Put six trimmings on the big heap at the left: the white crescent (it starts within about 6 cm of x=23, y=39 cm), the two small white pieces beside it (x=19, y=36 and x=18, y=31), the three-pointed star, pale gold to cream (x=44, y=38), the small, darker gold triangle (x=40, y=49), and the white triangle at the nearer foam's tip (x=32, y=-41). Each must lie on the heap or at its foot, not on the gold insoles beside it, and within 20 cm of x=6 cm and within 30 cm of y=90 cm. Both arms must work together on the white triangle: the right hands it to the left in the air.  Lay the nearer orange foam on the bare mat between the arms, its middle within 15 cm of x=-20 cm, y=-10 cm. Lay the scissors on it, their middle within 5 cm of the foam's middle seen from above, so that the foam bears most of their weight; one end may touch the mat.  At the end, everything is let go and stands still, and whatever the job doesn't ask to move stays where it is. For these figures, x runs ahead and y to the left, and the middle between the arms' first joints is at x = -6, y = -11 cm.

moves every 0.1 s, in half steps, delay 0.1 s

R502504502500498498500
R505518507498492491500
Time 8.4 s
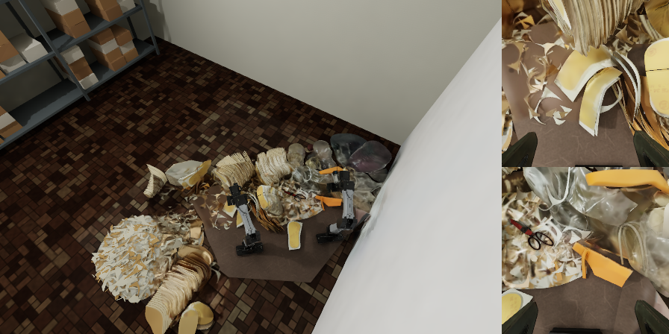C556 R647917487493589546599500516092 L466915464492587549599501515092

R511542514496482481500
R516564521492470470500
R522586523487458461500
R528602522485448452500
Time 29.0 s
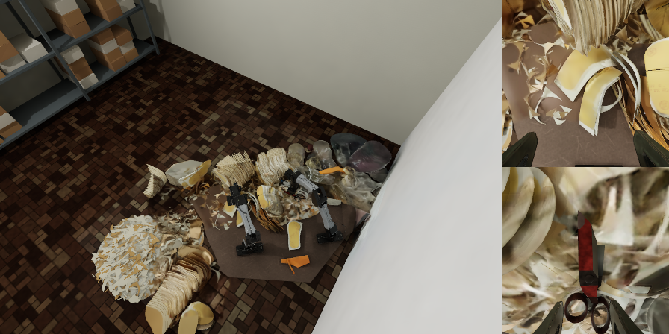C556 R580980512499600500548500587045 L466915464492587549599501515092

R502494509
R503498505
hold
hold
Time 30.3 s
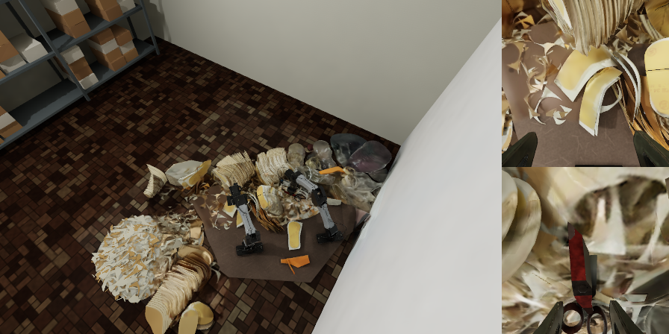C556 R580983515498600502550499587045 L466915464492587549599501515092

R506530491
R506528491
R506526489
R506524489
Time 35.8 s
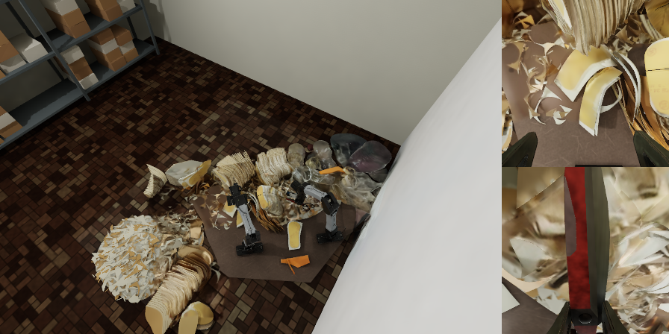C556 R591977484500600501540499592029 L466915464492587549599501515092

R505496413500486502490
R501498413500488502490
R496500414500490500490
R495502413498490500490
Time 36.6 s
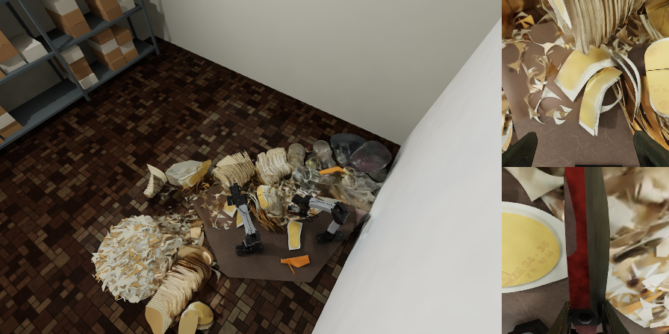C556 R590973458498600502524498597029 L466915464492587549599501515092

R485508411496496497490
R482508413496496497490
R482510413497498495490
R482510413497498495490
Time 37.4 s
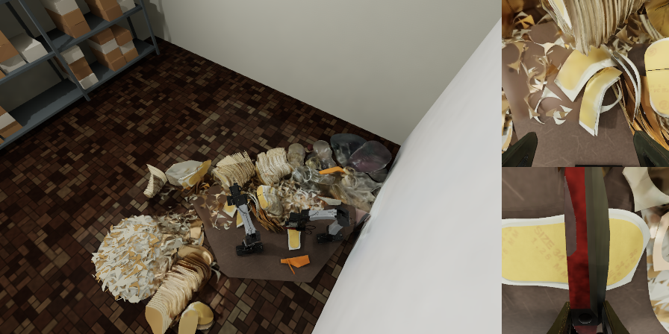C556 R582972429496600502508498600029 L466915464492587549599501515092

R480510415499498496490
R476512416499498496490
R471512417499498496490
R469510417499498496490
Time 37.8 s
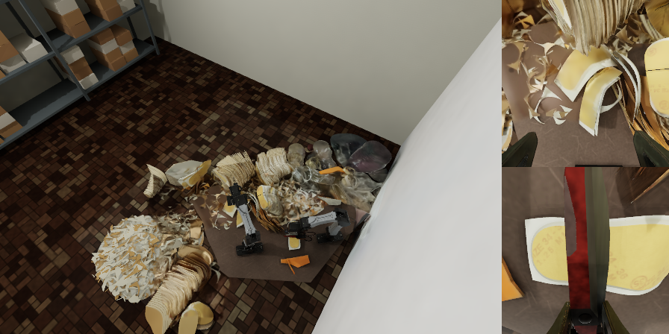C556 R580972415497600502501498600029 L466915464492587549599501515092

R470510415499498496490
R472510413498498498490
R474512411498498498490
R474514411501496496490
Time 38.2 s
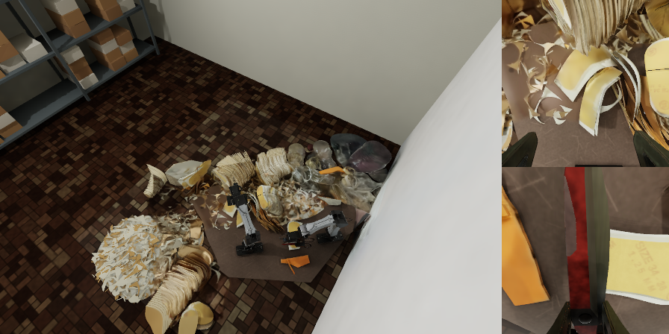C556 R576973401497600502494498600029 L466915464492587549599501515092

R473516411501496496490
R473516409500496498490
R476528414500496498490
R480538423501496496490
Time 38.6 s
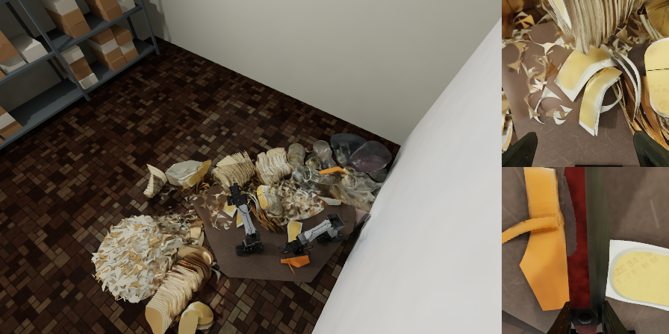C556 R573973389497600502489498599029 L466915464492587549599501515092

R484536446
R486540457500500498490
R485540462498498500490
R487542463
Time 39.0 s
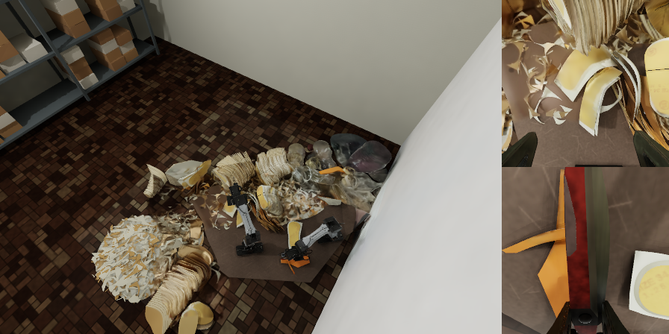C556 R571977381498600503485497599029 L466915464492587549599501515092

R492542470501498496490
R495538473
R494530476
R496528481
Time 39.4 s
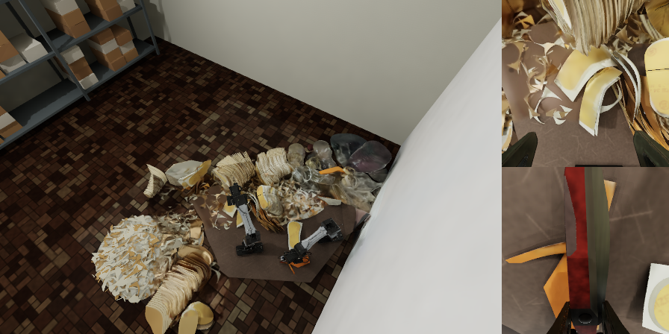C556 R570981377498600502483497599029 L466915464492587549599501515092

R495530485
R494532487
R500534490
R504536491
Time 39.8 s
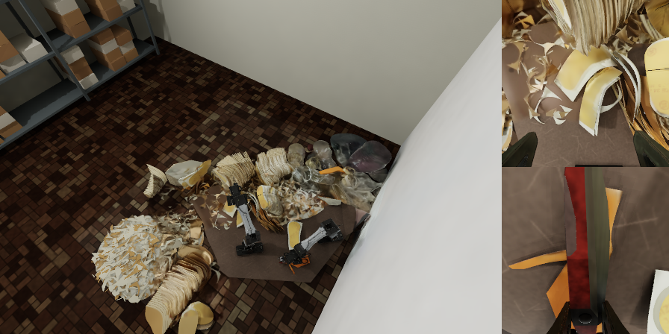C556 R569983376496600501483498599029 L466915464492587549599501515092

R505536493501500494490
R507536493503500494490
R511534496503500493490
R513534496504500491490
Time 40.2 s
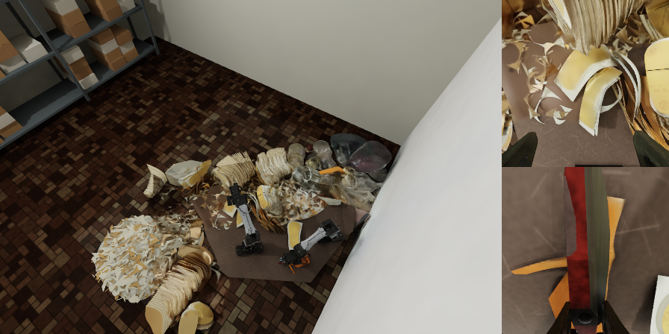C556 R568983375495600501483499599029 L466915464492587549599501515092

R515534497504500491490
R513532496503500493490
R513530496503500493490
R513526498503500493490
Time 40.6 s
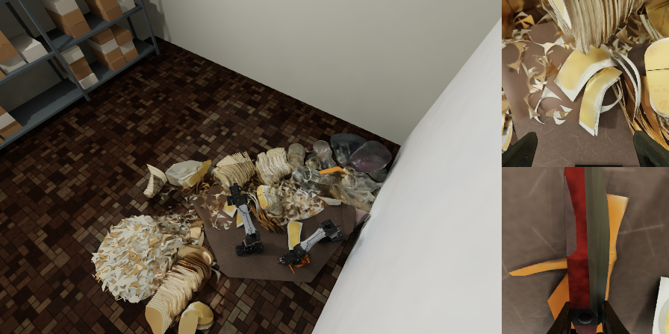C556 R568984375496600501483498598029 L466915464492587549599501515092

R508516500
R502506498
hold
hold
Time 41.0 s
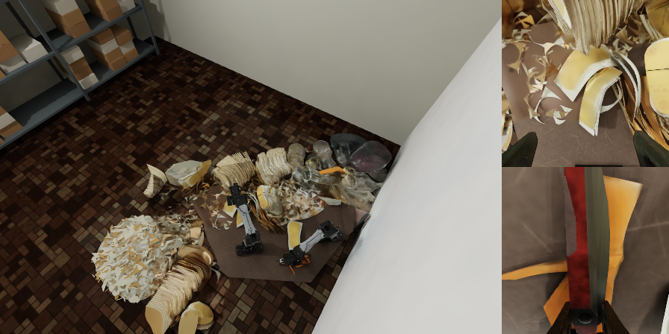C556 R569987375499600503483497598029 L466915464492587549599501515092

R500502498500500500524
R500502500500500500524
R500502500500500500515
hold
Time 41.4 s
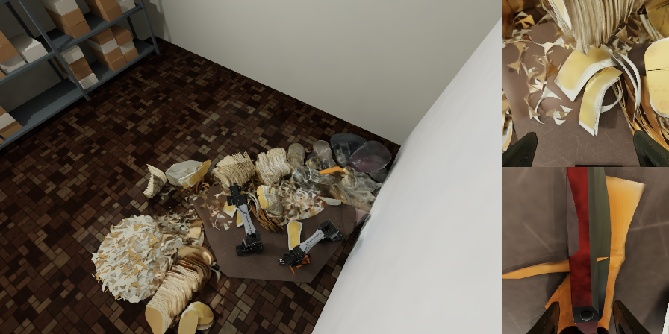C556 R569987375499600502483497598052 L466915464492587549599501515092

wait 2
R500474510500504500500
R500448520500508500500
R502438541498510500500
R494430552495512507500
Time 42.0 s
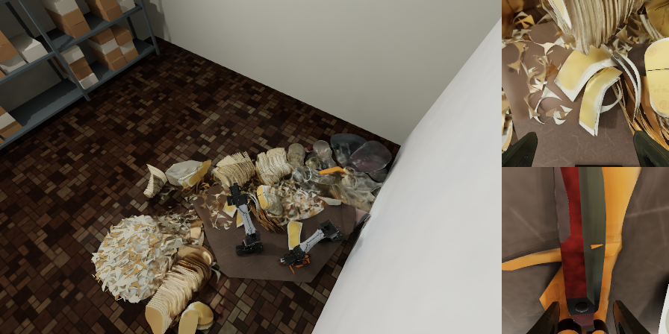C556 R572987376502600505483496598052 L466915464492587549599501515092

R493440568494514511500
R509458577497510507500
R524476584500508502500
R526480587500506500500
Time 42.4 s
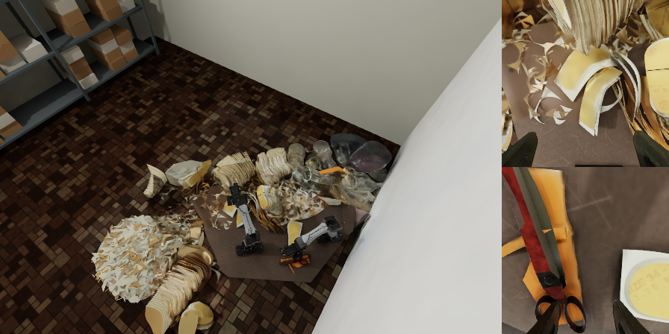C556 R572979387500600502493498600052 L466915464492587549599501515092

R526480587498506500500
R526478587498506500500
R527480583498504502500
R527480583498504502500
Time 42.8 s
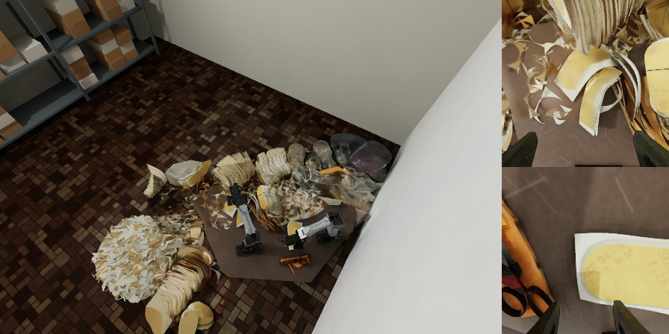C556 R576977401501600502501498600052 L466915464492587549599501515092

R529482581498504500500
R529482581498504500500
R531484579498502502500
R536484578498502502500
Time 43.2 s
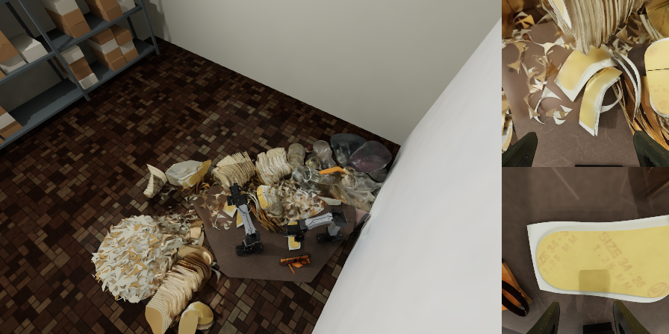C556 R580976415501600501508499600052 L466915464492587549599501515092

R540484577500502502500
R540486575498500500500
R542488576498500500500
R545490574498500500500
